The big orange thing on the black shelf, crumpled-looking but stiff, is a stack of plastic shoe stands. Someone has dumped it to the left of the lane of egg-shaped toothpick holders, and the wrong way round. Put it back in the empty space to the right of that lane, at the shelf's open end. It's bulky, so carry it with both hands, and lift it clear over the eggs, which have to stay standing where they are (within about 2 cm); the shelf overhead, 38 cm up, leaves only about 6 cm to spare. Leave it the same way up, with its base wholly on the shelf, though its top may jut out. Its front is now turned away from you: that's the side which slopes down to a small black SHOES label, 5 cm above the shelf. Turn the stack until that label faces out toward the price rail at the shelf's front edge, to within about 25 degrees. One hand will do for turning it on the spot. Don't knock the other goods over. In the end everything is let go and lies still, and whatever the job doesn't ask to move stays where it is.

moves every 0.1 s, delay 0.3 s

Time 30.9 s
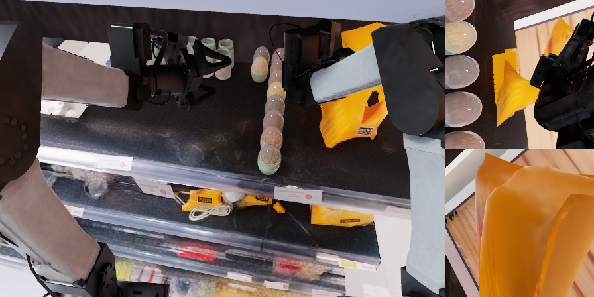C549 R579587387594501534522421443031 L496584375586526543536409481092

R504517500492499499490
R505517499492499499490
R505517499493499499490
R505516498494499499490
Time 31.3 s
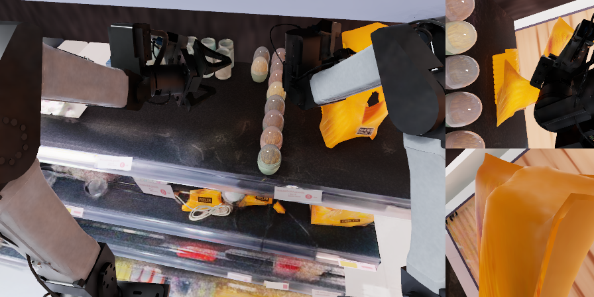C549 R579587387594501534522421443031 L496584375586526543536409481092

R505516498494499499490
R502517501493499499490
R499517505493499499490
R494517511494498499490
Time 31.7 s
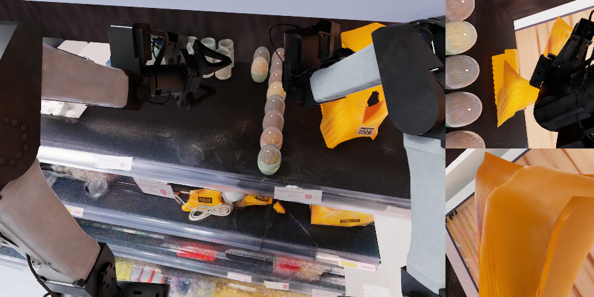C549 R579587388594502534522420444031 L496584375586526543536409481092

R491516515496498500490
R491516513496497500490
R489515514498495502490
R488515514499495502490
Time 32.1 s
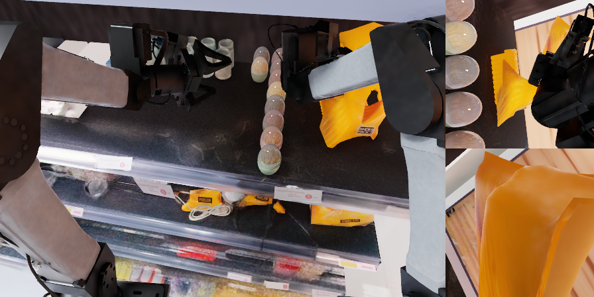C549 R579588389594502533521419446031 L496584375586526543536409481092

R487515515501494503490
R486515515501494503490
R487514514501493504490
R486514515502493504490
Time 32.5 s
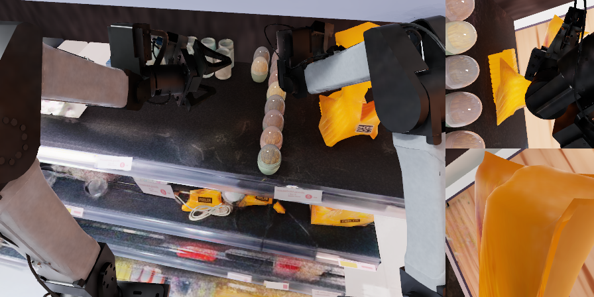C549 R578589391595501531517415450031 L496584375586526543536409481092

R485514516503492505490
R484514518503492505490
R484513517503491506490
R484513516503491506490
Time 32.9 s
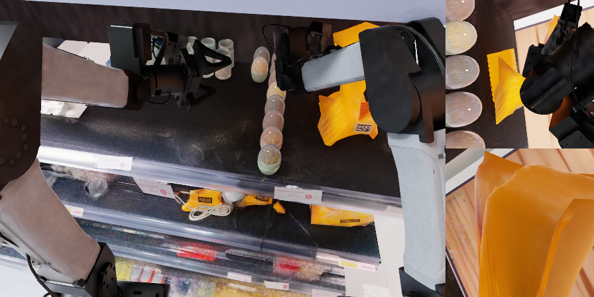C549 R577589392596500529515414451031 L496584375586526543536409481092

R485513515504491506490
R485513515503491506490
R485513514503491506490
R485513514503491506490
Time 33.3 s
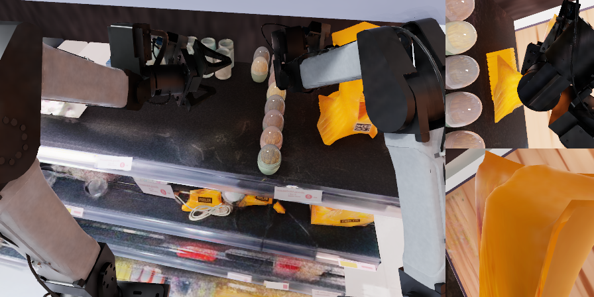C549 R577589393596500529514414451031 L496584375586526543536409481092

R485513515503491506490
R485513514503491506490
R485513514503491506490
R485513514503491506490
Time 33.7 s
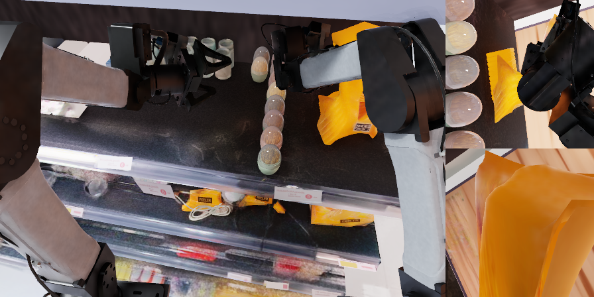C549 R577589393596500529514414451031 L496584375586526543536409481092

R485513514503491506490
R485513514503491506490
R485513514503491506490
R485513514503491506490
R500500500500500500490
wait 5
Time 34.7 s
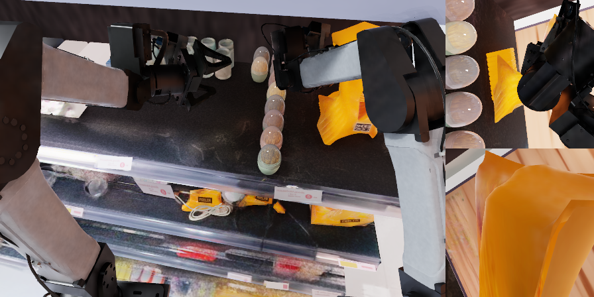C549 R577589393596500529514414451031 L496584375586526543536409481092

hold
hold
hold
hold
hold
R499501501
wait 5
R499501501
R499501501
R499501501500499501540
R499501501500499501540
R498500501500499501540
R497493501502499500523
R495489501502499501517
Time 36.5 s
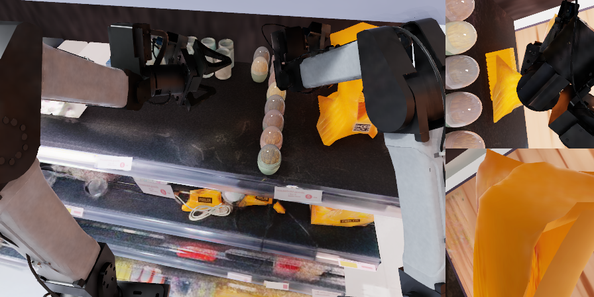C549 R577591393596500529515414452054 L496584375586526543536409481092

R495490501502499500506
R495490501
R496490501
R496490501
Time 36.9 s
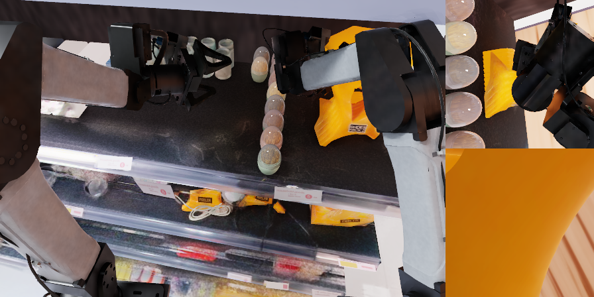C549 R578592393596501529515413453091 L496584375586526543536409481092

R489491500502495501500
R482492500502492502500
R472495497502486503500
R461497496501481503500
R459498495496478501500
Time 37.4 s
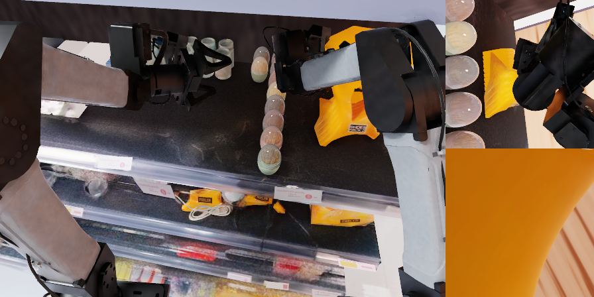C549 R578592393596501529516415450091 L496584375586526543536409481092

R461499495494476499500
R466498495498476500500
R468496494500476501500
R470496494501476501500
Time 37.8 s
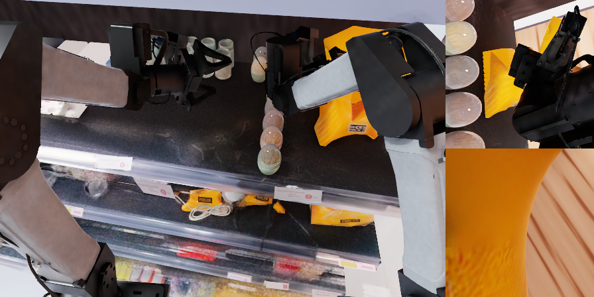C549 R569591391591501540525420445091 L496584375586526543536409481092

R472494494503477502500
R477495498502481502500
R480495499502482502500
R481495498503483502500
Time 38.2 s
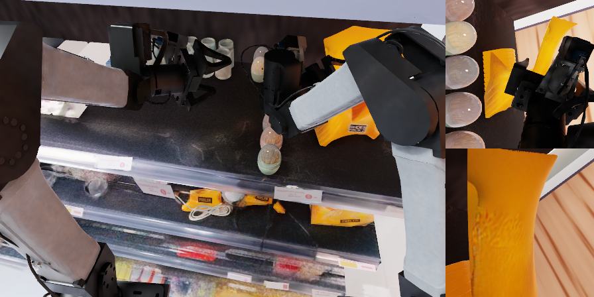C549 R561591386582502557537422449091 L496584375586526543536409481092

R481494497504484503500
R481495498503485502500
R484495500502488502500
R485495500502488502500
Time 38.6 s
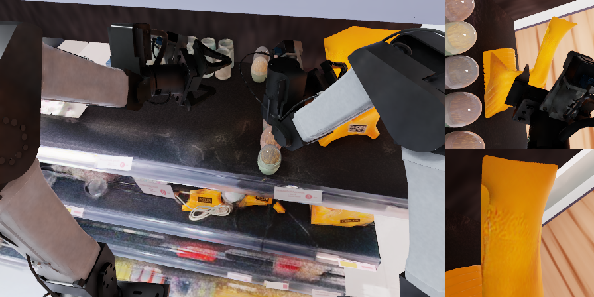C549 R558591384574502567545424453091 L496584375586526543536409481092

R485495499503488503500
R484495497504487503500
R485495499504488503500
R487496501503490503500
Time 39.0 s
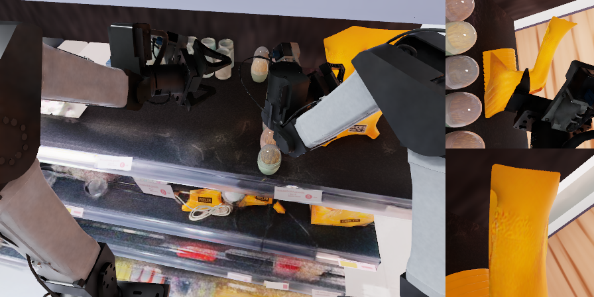C549 R555591382569501573549425455091 L496584375586526543536409481092

R488496502502492502500
R489495502502493502500
R490495502502494502500
R490495502502494502500
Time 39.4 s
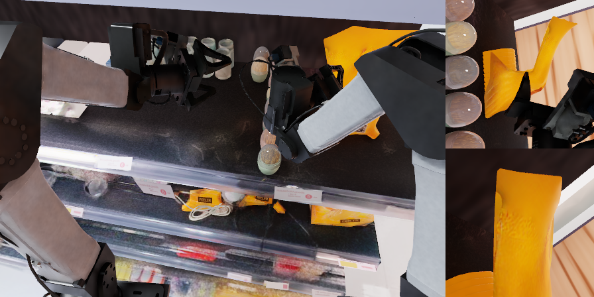C549 R554591381564501577552426457091 L496584375586526543536409481092

R492497501502495502500
R495499501501497501500
R497500501
R499500500
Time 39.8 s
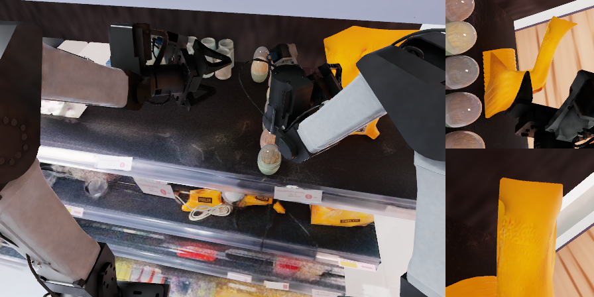C549 R553590381562501578554427458091 L496584375586526543536409481092

hold
hold
hold
hold
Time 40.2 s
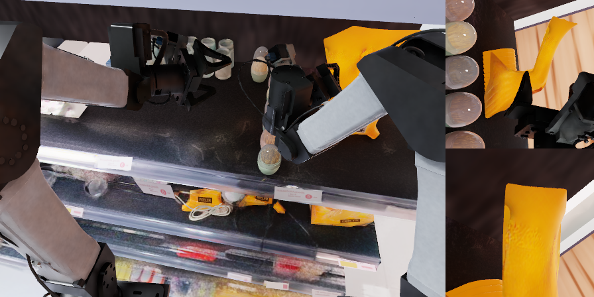C549 R551590382560501580556428459091 L496584375586526543536409481092

hold
hold
hold
hold
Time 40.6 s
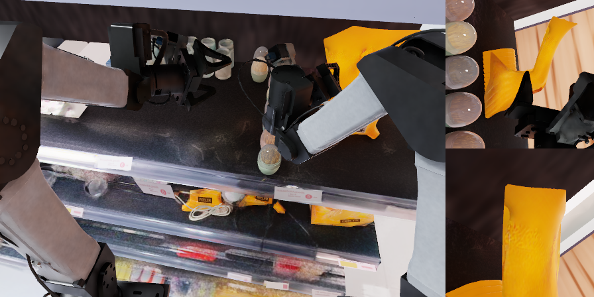C549 R551589382560501580556428459091 L496584375586526543536409481092

hold
hold
hold
hold
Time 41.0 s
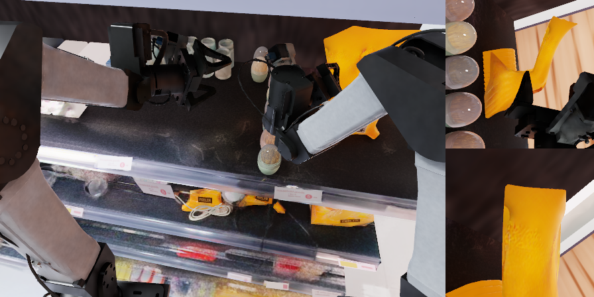C549 R551589382560501580556428459091 L496584375586526543536409481092

hold
hold
hold
hold
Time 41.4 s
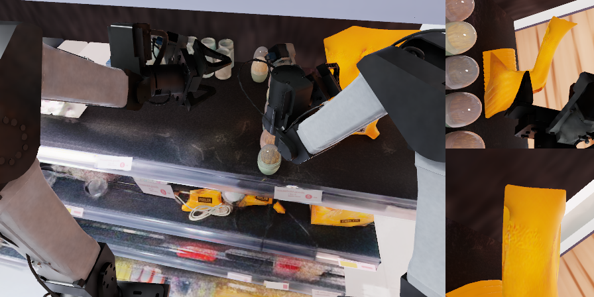C549 R551589382560501580556428459091 L496584375586526543536409481092

done
